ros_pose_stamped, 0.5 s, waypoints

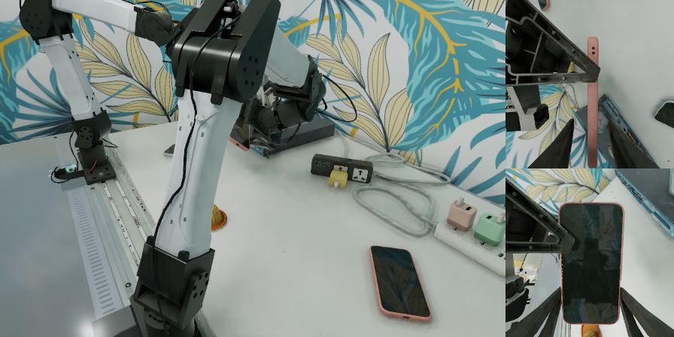R 301 14 144, -30 83 -48, 74 -12 -66, 74. L 308 75 184, 51 -41 -75, -49 58 -65, 46. Camera -59 -598 432, 48 74 -48, 84 -54 0
right_pose: {position: {x: 0.3008, y: 0.0143, z: 0.1437}, orientation: {x: -0.743, y: -0.433, z: -0.093, w: 0.501}}
right_gripper: {position: 0.0743}
left_pose: {position: {x: 0.3075, y: 0.0754, z: 0.1845}, orientation: {x: -0.340, y: 0.873, z: -0.304, w: 0.176}}
left_gripper: {position: 0.0458}

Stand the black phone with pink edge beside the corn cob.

right_pose: {position: {x: 0.3014, y: 0.0115, z: 0.1437}, orientation: {x: -0.745, y: -0.434, z: -0.096, w: 0.496}}
right_gripper: {position: 0.0328}
left_pose: {position: {x: 0.3104, y: 0.0688, z: 0.1725}, orientation: {x: -0.338, y: 0.874, z: -0.304, w: 0.169}}
left_gripper: {position: 0.0000}
